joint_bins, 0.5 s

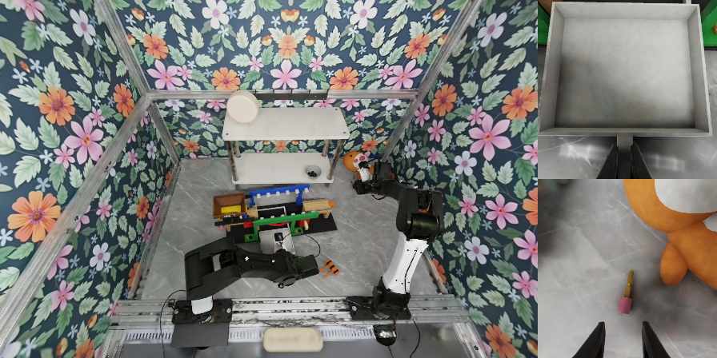R joints -11 120 78 -10 -14 -16, 518 -369 48, 62 12 -78, 17 -98 -1, 32. L joints -75 102 54 -36 -32 -81, 168 33 35, 54 6 -84, 12 -99 1, 12. Camera -125 84 908, 63 -1 -78, -2 -100 0

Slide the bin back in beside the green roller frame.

128 128 128 128 128 128 90 133 130 129 132 131 133 0
